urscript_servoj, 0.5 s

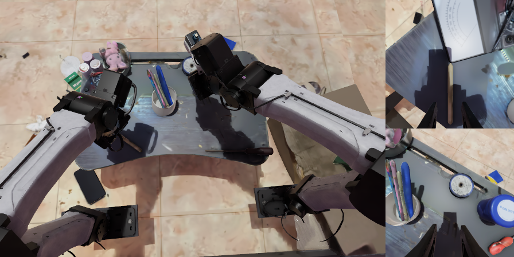R joints 38 95 67 -27 9 9, 359 -43 393, 55 22 -81, 41 -91 3, 31. L joints -21 84 53 -54 -15 -72, 252 221 337, 17 22 -96, 76 -65 -1, 32. Camera 64 30 966, 25 -6 -97, -12 -99 3
servoj([0.6649, 1.6514, 1.1770, -0.4775, 0.1531, 0.1534]) # right
rq_move(172) # right
servoj([-0.3667, 1.4725, 0.9279, -0.9468, -0.2644, -1.2487]) # left
rq_move(170) # left

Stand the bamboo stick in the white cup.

servoj([0.5789, 1.6150, 1.1948, -0.6228, 0.0287, 0.0330]) # right
servoj([-0.3824, 1.4713, 0.9153, -0.9436, -0.2659, -1.2615]) # left
rq_move(169) # left
